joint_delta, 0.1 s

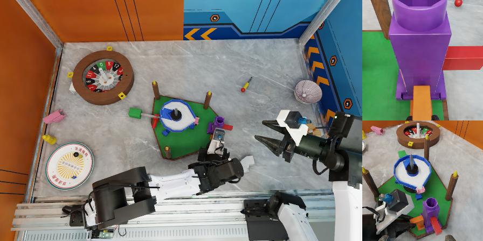R joints -16 51 55 -61 -60 -53, 213 -214 274, 50 75 -42, 83 -55 0, 44. L joints -75 118 68 0 -49 -42, 244 -113 67, 84 -21 -50, -24 -97 1, 14. Camera 33 21 837, 36 -1 -93, -3 -100 0

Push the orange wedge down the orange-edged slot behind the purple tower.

L500509498508499497486
